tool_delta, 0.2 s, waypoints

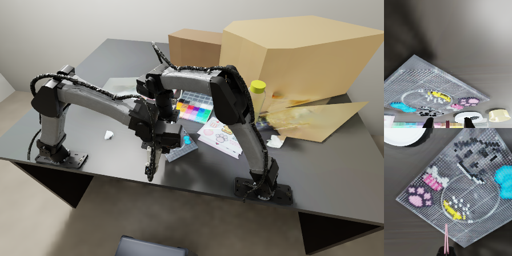R -102 585 510, 0 100 -5, 98 -1 -21, 3. L -118 609 437, 6 92 39, -98 -3 21, 26. Camera 672, 0 75 66, 100 0 0

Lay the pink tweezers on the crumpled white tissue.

R500500500500500500497 L497500498502500500492
